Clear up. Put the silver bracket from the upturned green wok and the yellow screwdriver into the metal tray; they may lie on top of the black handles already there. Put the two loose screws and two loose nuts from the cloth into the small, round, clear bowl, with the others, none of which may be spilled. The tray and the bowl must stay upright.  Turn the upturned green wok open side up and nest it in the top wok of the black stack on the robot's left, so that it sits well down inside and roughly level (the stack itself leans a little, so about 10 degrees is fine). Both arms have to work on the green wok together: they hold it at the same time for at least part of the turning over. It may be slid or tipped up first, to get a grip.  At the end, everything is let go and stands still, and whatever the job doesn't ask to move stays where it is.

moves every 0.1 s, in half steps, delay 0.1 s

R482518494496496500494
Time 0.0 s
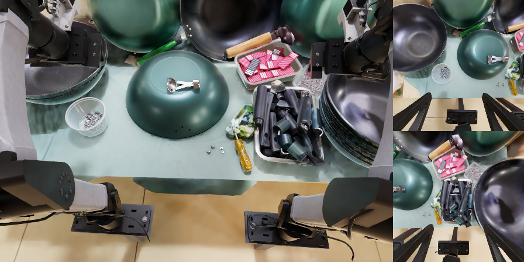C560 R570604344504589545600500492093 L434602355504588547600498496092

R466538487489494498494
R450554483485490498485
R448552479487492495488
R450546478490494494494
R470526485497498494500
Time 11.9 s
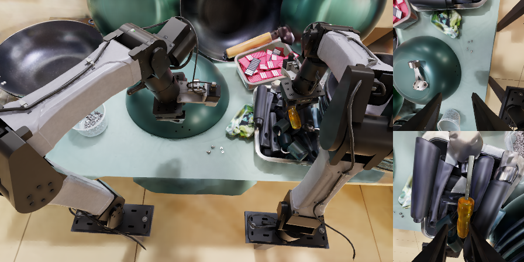C560 R567653356501600500599499514040 L488633340521597516493518402054

R513464501500498500500 L553532489501556514495
R513438498503498499500 L554530490502556513500
R520426486511498497500 L556522491503552511495
R524414475518498497500 L555516493504550509500
R523420472521498496500 L541510496503540506500
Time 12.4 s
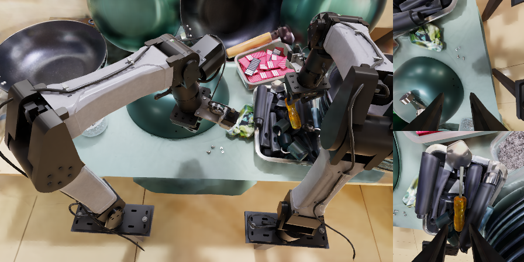C560 R569648358502600503599498514040 L497641337516598508462514408047

R524414475525498496500 L540512495502540508500
R523418476525496496500 L541514493501542510500
R520432481523496497500 L539514492501538510500
R511452488514496499500 L538520490500542512493
R500470496509494501500 L538524490500546512493
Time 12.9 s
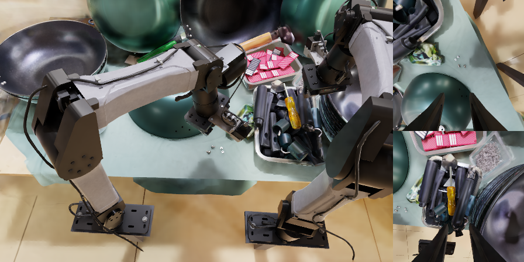C560 R575632353506598519599492512040 L507645336513599505439512422044

R497486501505494503500 L540528491499552513493
R496490500503496502500 L537534489500556516500
R497490501 L531552490498554515500
R498490499 L527564490499550513500
R497490501 L521568491500544512500
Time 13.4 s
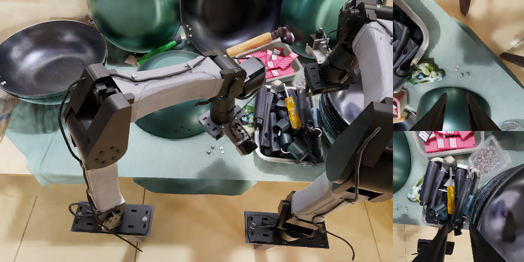C560 R575631353506598520599491513040 L514653334506600502418506443036

R500490500 L511564493501536510500
R500490500 L500560493498530511500
R500492500 L494554494498524511500
L492548493497522510500
L491542492497518510500
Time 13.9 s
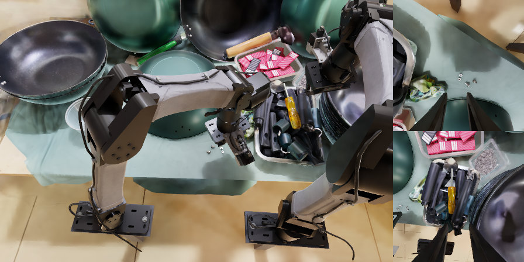C560 R575630353505597522599492514040 L517663335504600502409505458036

L489538491497516510500
L488534489496514511500
L486534488496514511500
L486534488496514511500
L485534487496512511500
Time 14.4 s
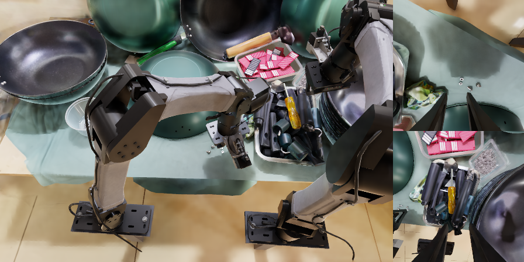C560 R575629353505597522599492514040 L518668335504600502407504464036

L485526487496510511500
L485522487494508510500
L485516487494506510500
L485516487494506510500
L485516487494504510500
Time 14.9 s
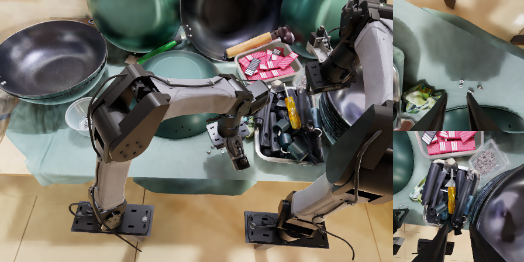C560 R575629353505597522599492514040 L518669335503600503406504467036

L485516487494504510500
L485514487495504509500
L486508488496504507500
L487502490496502507500
L491500492497500505500
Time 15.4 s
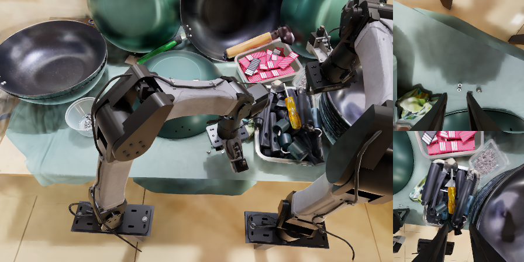C560 R575629353505597522599492514040 L517671334501600501405501469036

L491500495
L497498498
hold
hold
hold
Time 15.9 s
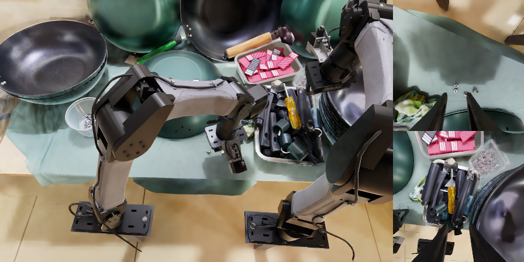C560 R575629353505597522599492514040 L516672333499600500405499469036

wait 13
L502506501
L503512499
L504518500
L507520500
L509520501
L508518502
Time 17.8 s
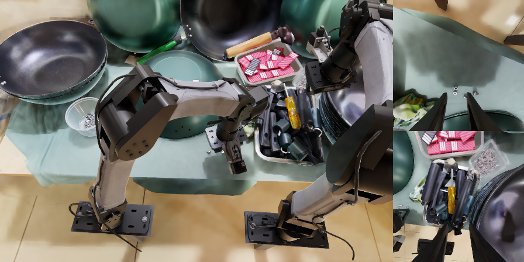C560 R575629353505597522599492514040 L516673333497600499405497470036

L506514501
L503514502
L502514501
L500516500
L498518499
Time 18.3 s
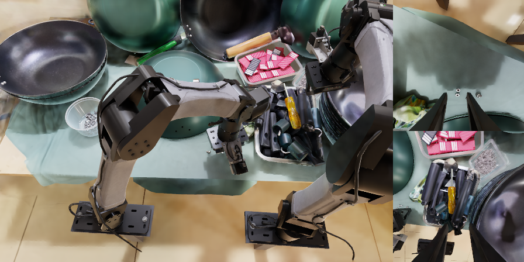C560 R575629353505597522599492514040 L517674334498600500405498470036

L498518499
L497520498
L497520498
L498520496
L497520498
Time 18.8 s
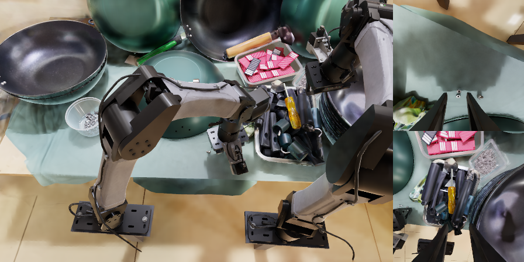C560 R575629353505597522599492514040 L517675334499600500405499470036

L497518498
L495520497
L495520497
L495520497
L497518498
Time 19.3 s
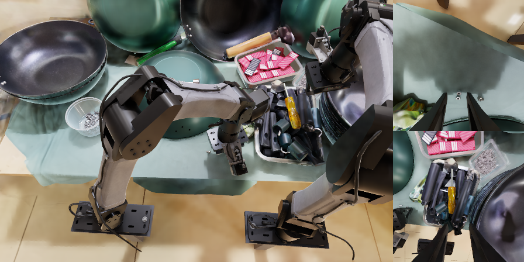C560 R575629353505597522599492514040 L517676334499600500405499470036

L497518498
L498518496
L497518498
L497516498
L495516497
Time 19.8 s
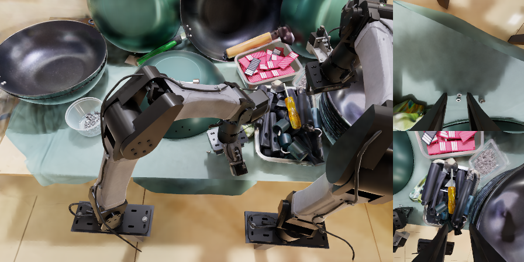C560 R575629353505597522599492514040 L517677334499600500405499470036

L495514497
L495514497
L497512498
L500500500
hold
L500498500
L500496500
L498494499
L498492499
L498492499
L498492499500500500470
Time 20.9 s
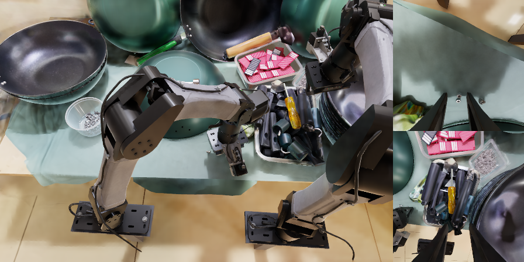C560 R575629353505597522599492514040 L517677334499600500405499470036

L498492499500500500470
L500494500500500500486
L500494500
L500494500
L500494500
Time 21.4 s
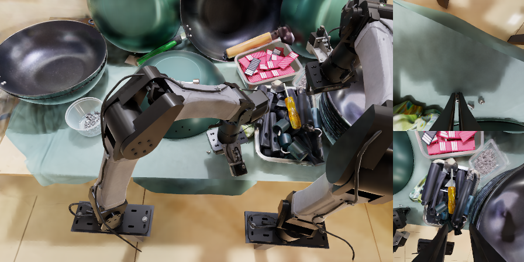C560 R575629353505597522599492514040 L517677334498600500405498470007

L500470500
L500448500
L502426501
L502412501
L498426499
L495446497
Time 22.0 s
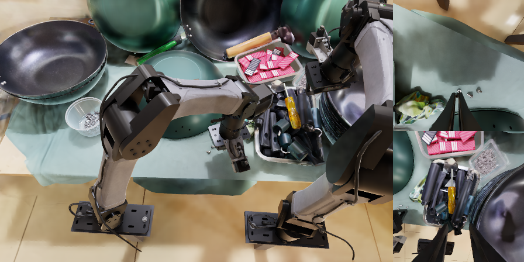C560 R575629353505597522599492514040 L518670334498600499405498470007

L493466496
L495474497
L502476501
L505480503503500495500
L505490503
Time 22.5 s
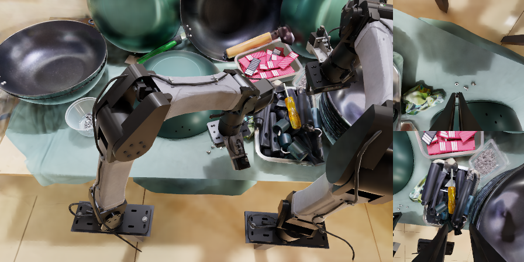C560 R575629353505597522599492514040 L516666333497600499405497470007

hold
hold
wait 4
R483502506500492500500 L499476502500494500500
R466502511501484498500 L496450502500486500500
R443502518500472496500 L475432507500474500500
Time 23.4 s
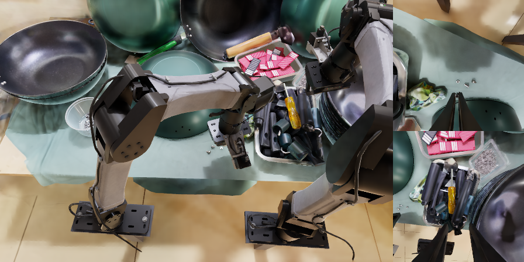C560 R575629353505597522599492514040 L517664334498600500405498469007

R427504522501464494500 L452424507500464500500
R438504520500468493500 L444438505498464503500
R440506521501468491500 L427458514498458503500
R439506525502466489500 L417478516495456504500
R447504525502468489500 L421492512495460504500
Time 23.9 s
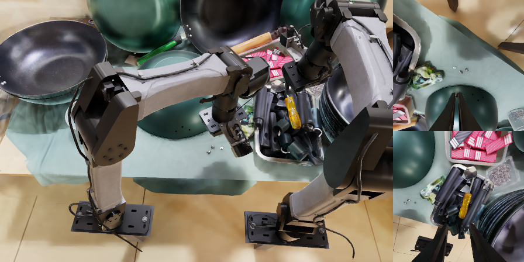C560 R561630356502598522593491535040 L511651336501600502412502452007

R446500529503468490500 L413502510494462506500
R449498533505468491500 L412508509495462504500
R448498530505470491500 L412512509495462504500
R441500530505466491500 L410508515496460502500
R440500532506466490500 L412508516497460501500
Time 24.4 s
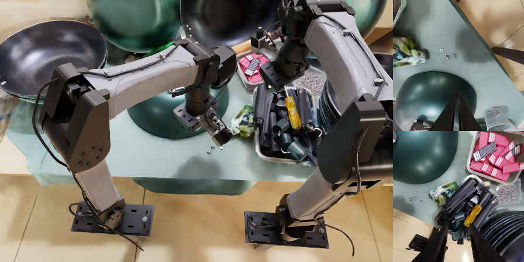C560 R548631359500598521583488555040 L495649339500600501426500432007

R443500531506468490500 L418510515497464501500
R442500533506466490500 L416510514497462501500
R439500534505466491500 L418510515499462502500
R443498534507468492500 L420512514499464502500
R441502530505466491500 L418512515497464501500
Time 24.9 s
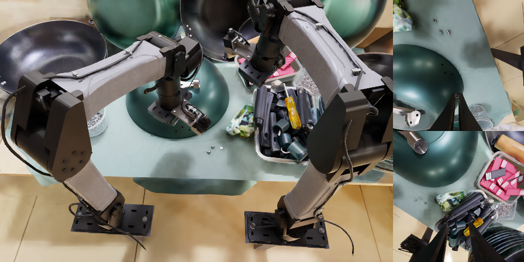C560 R537631363499598522570485570040 L480648342499600500443500418007

R437502528505466491500 L415512515497462501500
R440502528505466491500 L420512514497464501500
R438504527503466490505 L419510513499464502500
R438504527502464489505 L417510512500464500500
R442504524502466489500 L420512511497466501500
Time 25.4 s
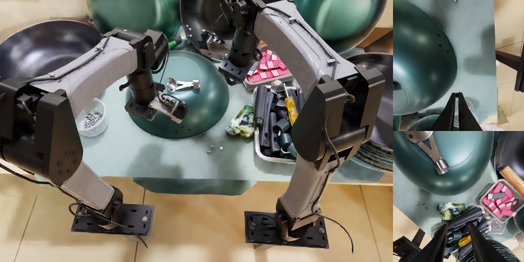C560 R523631369497597524551481584043 L463648347499600500467500406007

R442506520502466489500 L417512512497466501500
R444510514498464487500 L417512512497466501500
R446508513498466487500 L422512511497468501500
R449512512498464487500 L420512511497468501500
R457514507496464486500 L418512515497468501500
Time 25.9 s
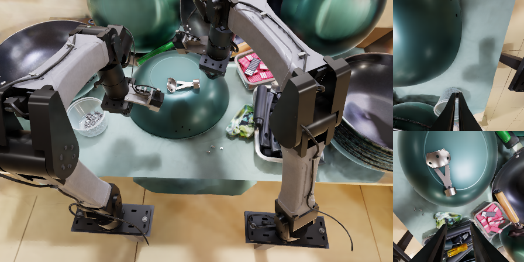C560 R509631375494596526531477592044 L447648350499600500492500400007

R464514507496466486500 L421512517497470501500
R464528507492468486500 L420512523498468499500
R466546503488470484500 L418514526497468501500
R467552502486474485500 L421516524496470500500
R481542496487482486500 L419520525496466500500
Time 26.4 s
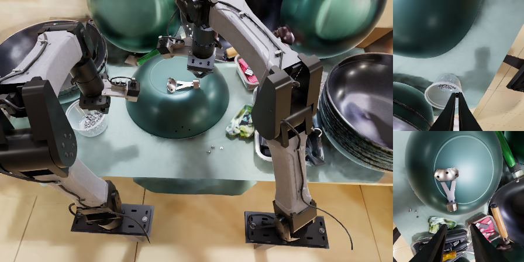C560 R501634378494597524512477597044 L431648352499600501516501401007

R495524493492488491500 L417522524497462498500
R503510490495494493500 L431524520497468498500
R505506491497496494500 L439544518498468499500
R505506491496496495500 L447560520498468499500
R504504493496496495500 L449566521500470500500
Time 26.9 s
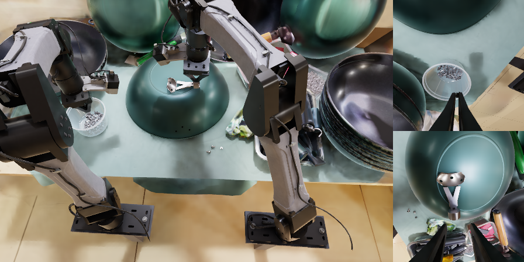C560 R498637378496598521506480598044 L417650355499600499536500407007

R504504493496498495500 L463576516498474499500
R502504497 L481576510498480499500
R501508498 L490574506498484499500
R500510500 L490568506498486499500
R500506500 L490560506498488499500
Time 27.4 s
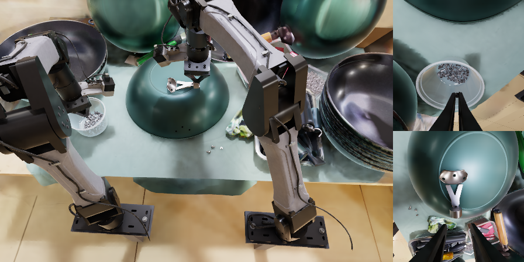C560 R499637377497598519505481598044 L413658357499600500546500411007

L491556504498488499500
L492552502498490499500
L493552500497490498500
L494550499497490498500
L494552499497492498500
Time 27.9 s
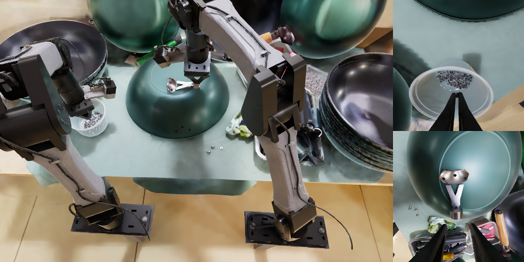C560 R499638377498598518505482598044 L413663358499600501550501413007

L493546496497492498500
L495540497497494498511
L495534497497494498511
L494534494495496497507
L495534493495496497500
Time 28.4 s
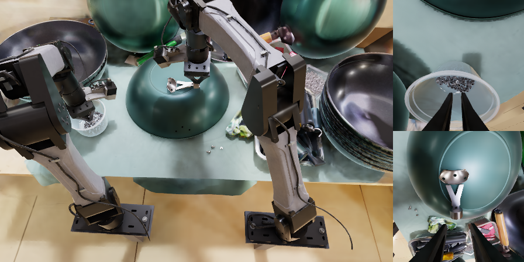C560 R499638377498598518505482598044 L412665358498600502552502415017

L495534493495496497500
L497528494495496497500
L498516499
L499504502
hold
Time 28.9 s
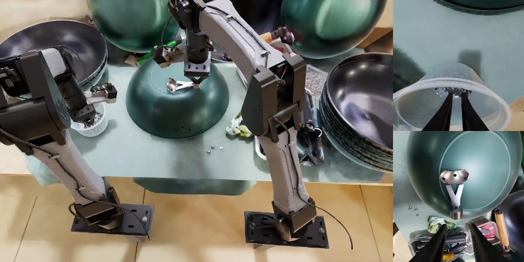C560 R499638377498598518505482598044 L412669358499600499553499415017

hold
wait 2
R497516501493500496500
R497532501486500492500
R498546499486500492500
R504560493486500492500
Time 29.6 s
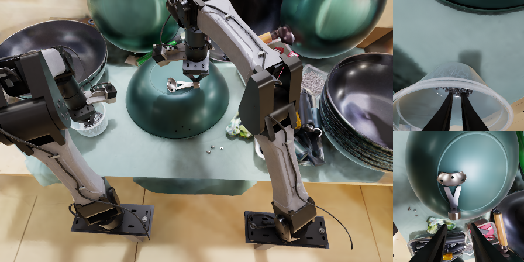C560 R498639379498598518505482598044 L412669358499600499554500416017

R507554488488500493500
R504546493493500496500
R498534503
R496528507
R494516510505500503460
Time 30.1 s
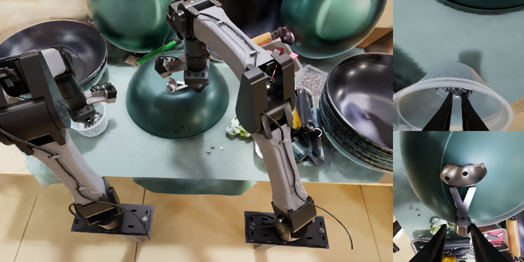C560 R500647376503599509504490599044 L412669358499600499554500416017

R494508510505500503460
R495506509505500503471
R497506505503500502471
R497506505503500502471
R497484505507500504490
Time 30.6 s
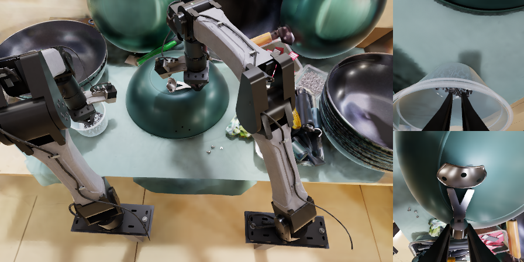C560 R499648376503599510504490599030 L412669358500600499554500416017

R496464507510500506490
R496444507514500508490
R496422507517500510490
R496424507517500510490
R496426507517500510490
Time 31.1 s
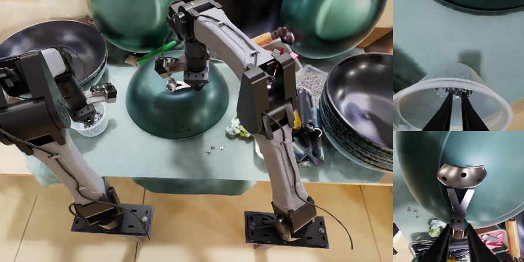C560 R499647377502599512504488599030 L412669358500600499554500416017

R497438505514500508490
R498448503512500507490
R498452503510500506490
R498454503510500506490
R498458503510500506490
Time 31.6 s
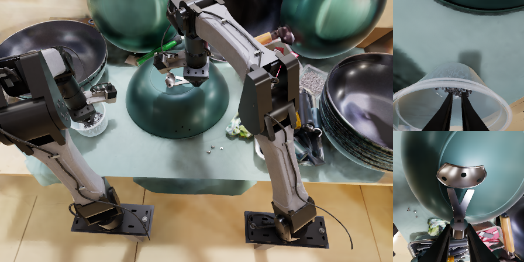C560 R499643377500599515504485599030 L412669358500600499554499416017

R501468498505500503490
R502486497
R502502497
R504512493495500497490
R504512493
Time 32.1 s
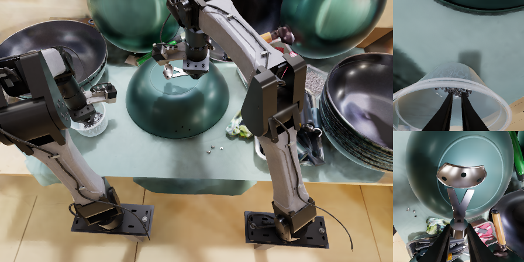C560 R498637378497598521505479598030 L412669357500600499554499416017

R503512495
R503512495
R502512497
R502512497
R502510497
R501508498
hold
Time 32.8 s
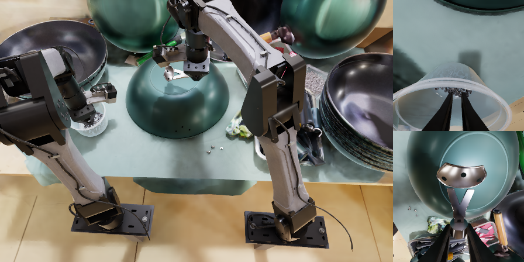C560 R499638378498598519505481598030 L412669357500600499554499416017

hold
hold
R514504496500508500490
R527504490498516499490
R547502483499532502490
R556484486506544506490
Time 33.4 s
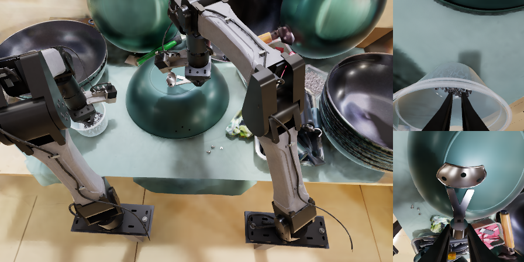C560 R501642374501599514506486599030 L412669357500600499554499416017

R568474491512554507490
R571472497516558509490
R569480501515560506490
R567488500512560507490
R565490499513560505490
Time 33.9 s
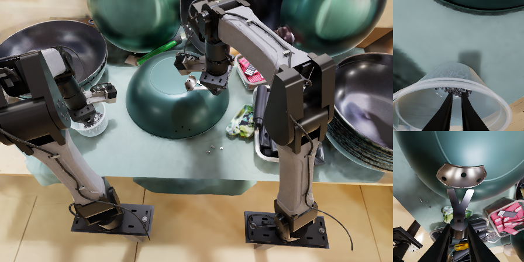C560 R515641366507599510534488593030 L412669357500600499554499416017

R567492495513560505490
R569488496513560505490
R569488496513560505490
R570490494513560505490
R571492493511558504490
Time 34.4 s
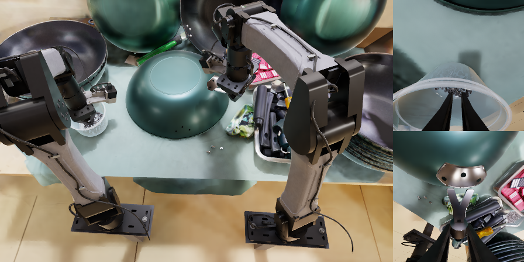C560 R528642360510599507563488577030 L412669357500600499554499416017

R570492492511558502490
R571492493511558502490
R571496490511558502490
R573496486509558501490
R571496490509558501490
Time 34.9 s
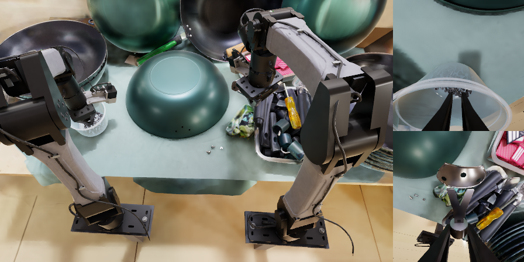C560 R541643354512599502585488552030 L412669357500600499554499416017

R568496491510558499490
R562500489509556501490 L500476500
R556502491507556500490 L500450500
R549516496508550498490 L510424499502502501500
R543532497508544498490 L523408497
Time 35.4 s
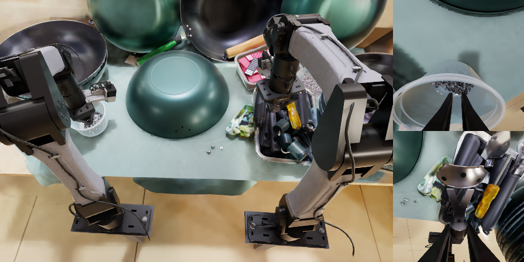C560 R552644350513599498596488524030 L412668357500600498554498416017

R539544497508538498490 L534402489502504501500
R530536508512526500490 L558420483
R519528520514518499490 L582444478500506500500
R510520527517510498490 L594462473
R507516525515508497490 L598478471499502502506
